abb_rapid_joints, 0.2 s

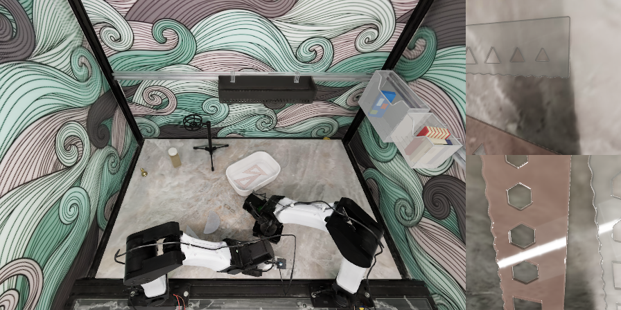R joints 50 105 62 -48 0 72, 195 -71 13, -1 -1 -100, -36 -93 1, 48. L joints -76 97 44 -7 -10 27, 118 -42 15, 29 -43 -86, -93 10 -36, 0. Camera -121 54 884, 65 1 -76, 1 -100 0
T_ROB_R: MoveAbsJ [49.8,105.3,62.2,-47.7,-0.4,71.7], vmax, fine, tool0;
T_ROB_R: g_MoveTo 47.7;
T_ROB_L: MoveAbsJ [-75.9,96.8,43.9,-7.3,-10.5,27.4], vmax, fine, tool0;
T_ROB_L: g_MoveTo 0.0;

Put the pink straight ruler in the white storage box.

T_ROB_R: MoveAbsJ [50.0,107.4,62.3,-46.6,-0.3,70.9], vmax, fine, tool0;
T_ROB_R: g_MoveTo 48.5;
T_ROB_L: MoveAbsJ [-75.8,97.3,42.4,-9.2,-10.2,27.3], vmax, fine, tool0;
